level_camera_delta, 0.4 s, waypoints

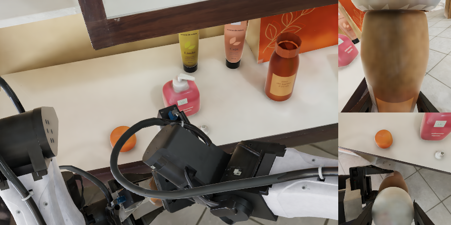R -38 659 323, -35 79 50, 89 12 43, 51. L -76 764 345, 86 19 47, 41 30 -86, 58. Camera 759, -6 82 56, 100 7 0

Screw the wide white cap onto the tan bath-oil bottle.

R501509499501482493460 L500500500501501500460
